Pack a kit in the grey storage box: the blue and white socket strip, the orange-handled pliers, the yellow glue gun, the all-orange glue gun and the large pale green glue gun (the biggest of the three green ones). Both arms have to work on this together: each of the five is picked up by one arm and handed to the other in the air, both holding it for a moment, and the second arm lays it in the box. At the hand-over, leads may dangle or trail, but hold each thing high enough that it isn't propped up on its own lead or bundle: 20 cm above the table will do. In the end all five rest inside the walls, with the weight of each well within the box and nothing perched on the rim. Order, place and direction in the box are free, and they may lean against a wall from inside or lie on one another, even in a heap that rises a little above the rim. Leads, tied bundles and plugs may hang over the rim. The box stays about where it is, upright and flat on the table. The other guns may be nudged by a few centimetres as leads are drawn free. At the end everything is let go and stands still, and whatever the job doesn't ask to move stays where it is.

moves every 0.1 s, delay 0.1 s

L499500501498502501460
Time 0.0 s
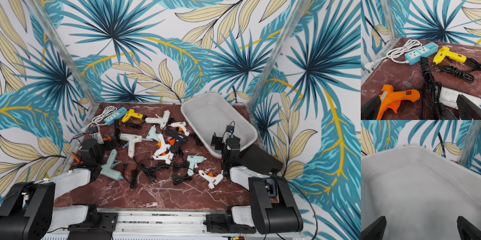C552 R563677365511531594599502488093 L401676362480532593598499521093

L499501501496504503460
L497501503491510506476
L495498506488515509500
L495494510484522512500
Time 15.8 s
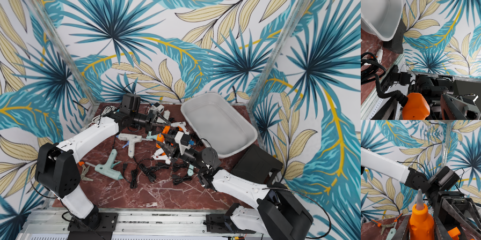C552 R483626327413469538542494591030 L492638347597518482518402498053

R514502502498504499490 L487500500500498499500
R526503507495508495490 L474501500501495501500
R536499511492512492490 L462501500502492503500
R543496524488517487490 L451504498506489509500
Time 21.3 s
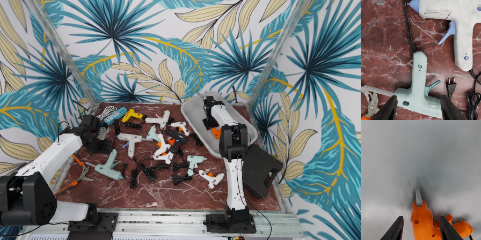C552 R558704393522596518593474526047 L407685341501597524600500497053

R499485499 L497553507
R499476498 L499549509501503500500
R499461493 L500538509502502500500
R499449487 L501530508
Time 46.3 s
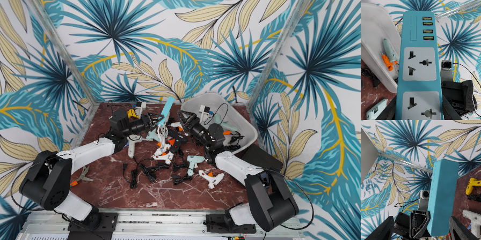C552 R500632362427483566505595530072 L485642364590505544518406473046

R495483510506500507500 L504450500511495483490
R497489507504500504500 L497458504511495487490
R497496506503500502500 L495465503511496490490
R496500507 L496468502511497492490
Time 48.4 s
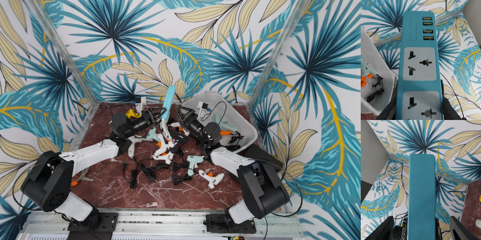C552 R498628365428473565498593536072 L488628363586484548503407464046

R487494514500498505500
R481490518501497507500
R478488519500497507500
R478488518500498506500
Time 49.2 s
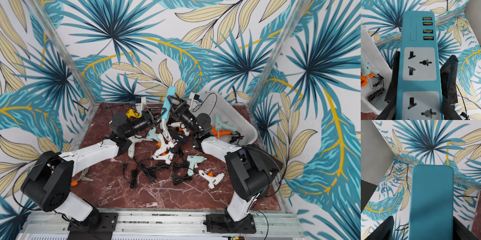C552 R489622375428466561491591540072 L488629363586485548504407464046

R497507503495500501500
R498507502496499501500
R498506502496499501500
R498506502496499500500
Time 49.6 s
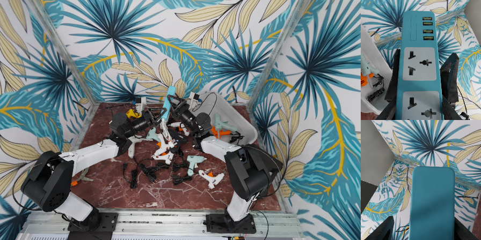C552 R489622375429466561490591540072 L488629363586485548504407464046

R498504501497500500500
R499503501
hold
hold
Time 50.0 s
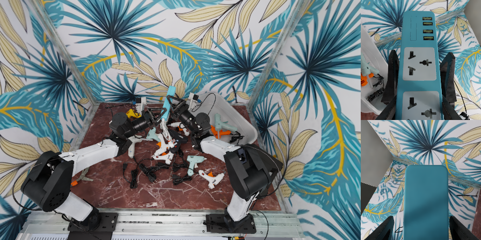C552 R488623376428467562490592537072 L488629363586485548504407464046

hold
R500500500500500500460
R500500500500500500460
R500500500500500500460
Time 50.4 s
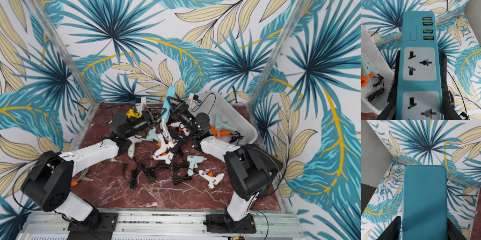C552 R488623376429468562490593537050 L488628363586485548504407464046

R500498499501500500460
R500498499501500500460
R500498499501500500460
R500498499
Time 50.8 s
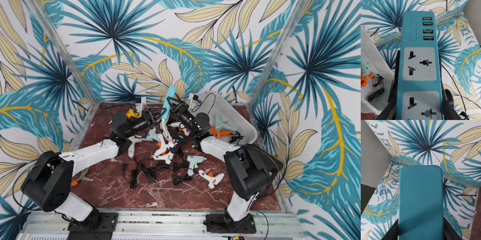C552 R488624376429468562490593536046 L488628363586485548504407464046

R500498499
R500498499
R500498499
R500498499
R500498499
R500498499
R500498499
R500498499
R500498499
R500498499
R500498499
hold
L500500500499500500520
L500500500499500500520
L500500500499500500519
R501496499 L501506501
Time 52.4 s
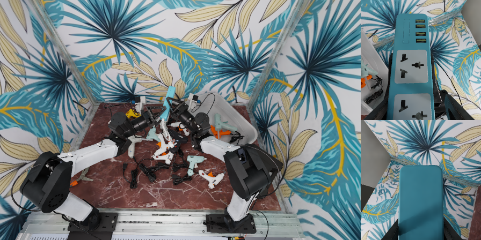C552 R488624376428469562491593536046 L487626363586483548503407463064

R502497499 L501508501
R502497499 L502508501
R502497499 L502508501
R507498497 L498508499
R513499494501501499490 L494509497
R530498492504505494490 L487512495498500503500
R544496491506508489490 L478515494499499505500
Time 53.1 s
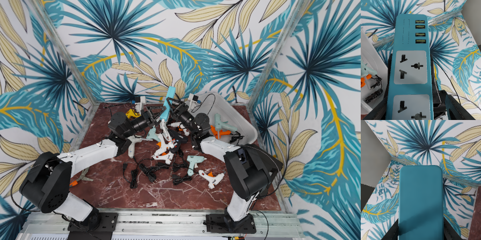C552 R488625375428470562492593536046 L487627363586484548503407463065

R562486497511514482490 L467518497500498510500
R569478502515517478490 L462523499500498514500
R568476504516519473490 L461535508499498521500
R564481504515519470490 L462548514497498525500
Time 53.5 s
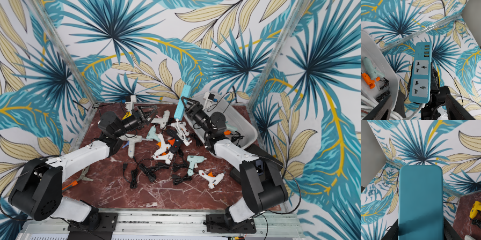C552 R508621375434474570513589545046 L476626364584487552510409460065

R559488505513518468490 L463556521496499529500
R557488507513518467490 L464554524496500530500
R555485508514518466490 L464551526497501531500
R554481506515518466490 L463558527495502532500
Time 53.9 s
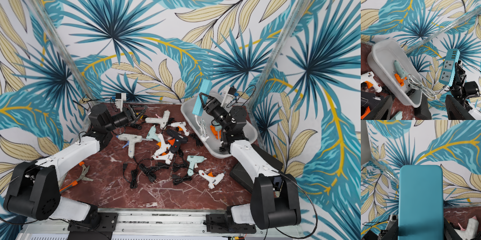C552 R529617378444483581548574548046 L461634373581506558535415459065

R550485505515517465490 L462564526493502532500
R548490505514517465490 L461566524493503532500
R542510507512516464490 L461565522493504532500
R538526508510516463490 L460563521493504531500
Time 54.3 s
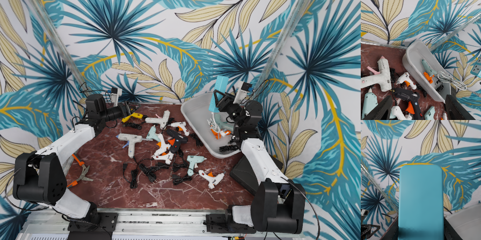C552 R547615382456491589577547543046 L448644384574528561559430460065

R531547511507515463490 L458561522492504531500
R528568515504516464490 L457561521492504531500
R519580522499513469490 L457561520491505532500
R512581526496511473490 L457561518490506532500
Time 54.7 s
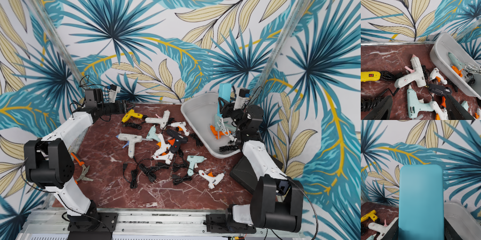C552 R555630384465501594593516534046 L435654396563548561577451459065

R500573530492507479490 L457561517489506531500
R490566532489504483490 L456561516489506531500
R483562535483502485490 L457560513488506530500
R483557538478502486490 L458559512487507529500
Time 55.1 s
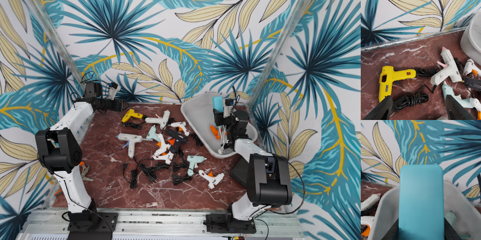C552 R554657393471520594596502529046 L422664407547565560587476457065

R483557538472503486490 L464553507487507525500
R483562536467503485490 L468550503487506521500
R483568533463503484490 L477544495487505515500
R484573528460502484490 L484539493488504511500
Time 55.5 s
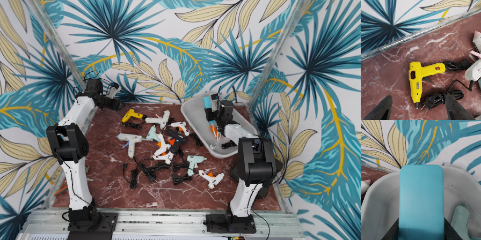C552 R545671408475545586596498529046 L411672415532576557589497454065

R489573516461502486490 L491534489489503506500
R494572505463502487490 L495530489490502503500
R500566492468502490490 L498528489491501501500
R502558486472501492490 L498527490491501500500
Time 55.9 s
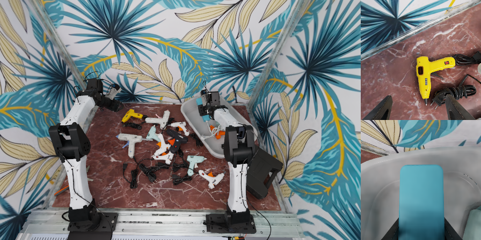C552 R540687420483570569595494529046 L408675415527579555588503453065

R503550482477501493490 L499526490491501500500
R502543483480500494490 L500526490491501500500
R502535485484500496490 L500524491492501499500
R501529486487500497490 L500517493494501499500
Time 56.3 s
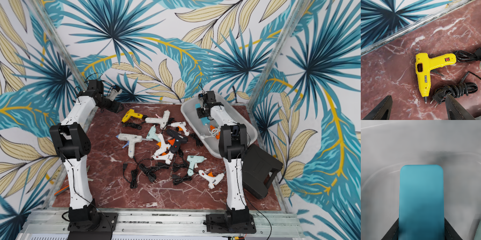C552 R540697419487582556595494529046 L408678414527581551588501452065

R501524487490500498490 L499508496
R501519488492500498490 L500502498
R500517490493500499490 L501498500
R500516490493500499490 L502498501
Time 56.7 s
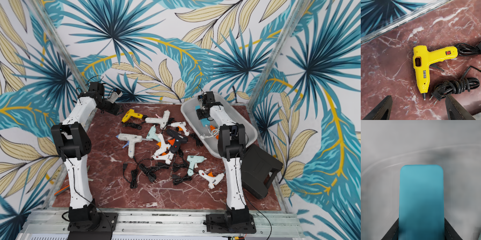C552 R541700418489584553595495530046 L407682412527584547588499452065

R500516490493500499490 L502498502
R500516491493500499490 L502497502
R500514492494500499490 L502498502
R499511493496500500490 L502498501
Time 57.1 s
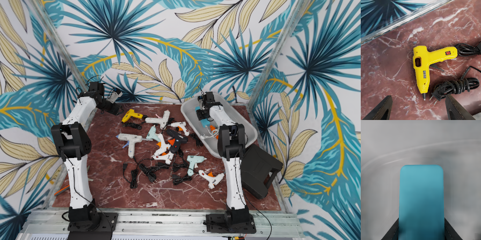C552 R541702417489586550595495530046 L407681412527584548588499452065

R499506496
R499502498
R499501499
R499501499
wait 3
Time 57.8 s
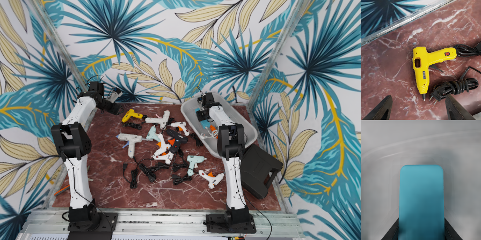C552 R541703416490587548595495530046 L408681412528583548587499452065

hold
hold
hold
hold
R499498501500500500518 L500505501500499500493
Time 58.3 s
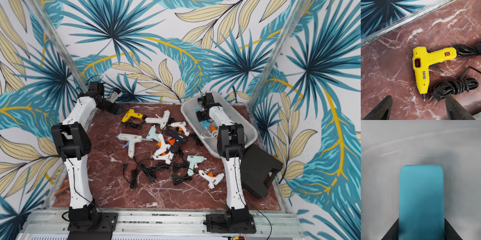C552 R541704415490588547595495530046 L408681412528583548587499452065

R499498501500500500518 L501509502500498500493
R499498501500500500517 L503521504500497500495
L503533505500495500500
R502494501 L504544507499494501500
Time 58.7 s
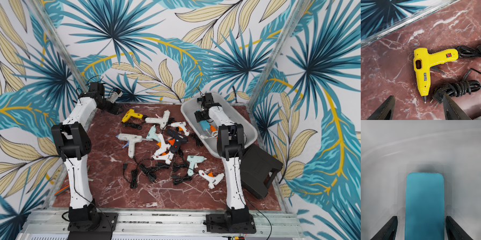C552 R540704415489587547595495530063 L408683413528583549588499452059

R503489500 L506548511500493501500
R503477497 L505545514502494502500
R504466493 L503542513502495502500
R505448486 L500532511502496502500
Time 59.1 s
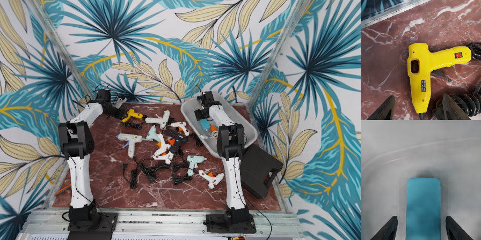C552 R540700416489587549595495530063 L410697414526584548590497456058

R507433478 L498523510502497502500
R508424471 L498515507502497501500
R509418468 L499512504
R509433471 L499509502
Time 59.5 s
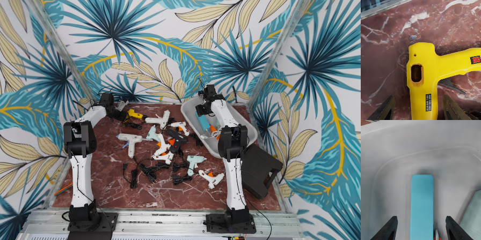C552 R540684413489587548595495530063 L411704417525583550590498457058

R508453474 L499508500
R507478480496500499500 L499509499
R507493485496500499500 L499510497
R506497489497500499500 L500510497
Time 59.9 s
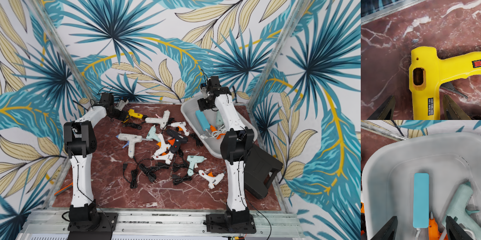C552 R541670408489586549595495530063 L411704418525582551590499457058

R505495492 L500509497
R505494492 L500507498
R506494492 L499504499
R505494493 L499502500
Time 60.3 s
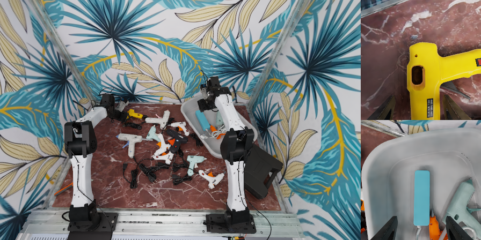C552 R541671407489587548595495530063 L411706418524583551591499458058

R503493495
R502495498
hold
R501503500
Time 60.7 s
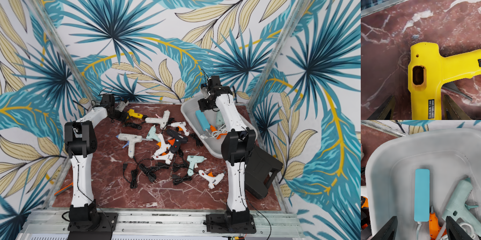C552 R541668406489587548595495531063 L410706418524583551591499459058

R501503500
R501503501
R501502501
R501502501
R501502501
R501502501
R500502501
R500502501
hold
L500500499499500500460
R500502501 L500500499499500500460
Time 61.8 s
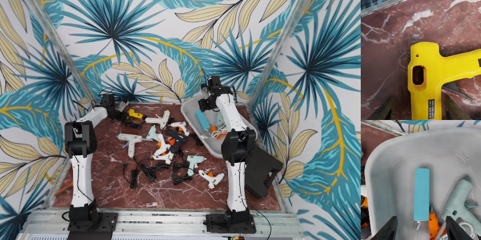C552 R542668406489587548595495531063 L411706418524583551591499459049

L499500500500500501460
L499500500500500500467
L499500500500500500467
L500500500500500500467
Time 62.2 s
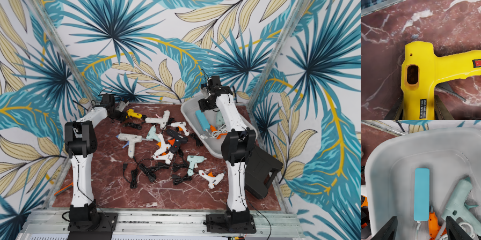C552 R542668406489587548595495531063 L411706418524583551591499459034

R499501499500501502500 L500496499
R497499498500501504500 L499492498
R494497493501501508500 L500481495499498499490
R490490489502502513500 L501470492499497497490
R485480484504503520500 L507458485496493492490
R481466484508504525500 L512446478493490488490
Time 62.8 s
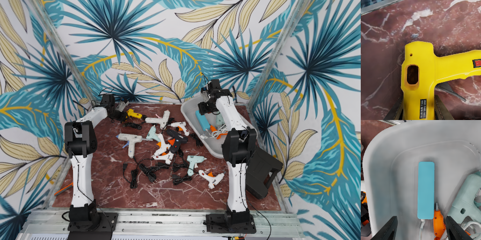C552 R541674402485589543595501530063 L411706417524584549592497460034

R477460483510505529500 L522435473490486483490
R474459483511505532500 L530426472490482478490
R472462483510504533500 L541420471489480474490
R471464483509503534500 L549417470489479471490
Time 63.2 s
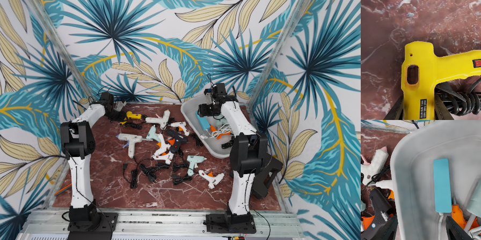C552 R536668394467581548594523525063 L413700407526589538596481477034

R471464483509503534500 L556418467488480470490
R472463482509502535500 L560420465486479469490
R472460481508501535500 L563425461484479470490
R472458482508501535500 L566430457482480470490
